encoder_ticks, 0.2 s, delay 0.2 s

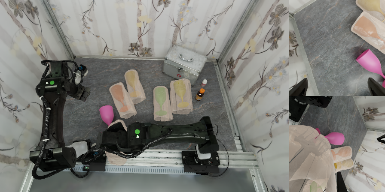R joints 96 105 110 -64 35 -41, 52 139 268, 52 45 -73, 59 43 68, 5. L joints 9 65 77 -69 8 33, 263 330 270, 53 -4 -85, -38 -91 -19, 94. Camera -190 9 951, 53 0 -85, 2 -100 1
3135,3248,3295,1324,2442,1580,5,2156,2790,2926,1257,2141,2418,94

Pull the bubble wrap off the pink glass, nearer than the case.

3134,3247,3360,1269,2452,1572,0,2156,2790,2926,1257,2141,2418,94
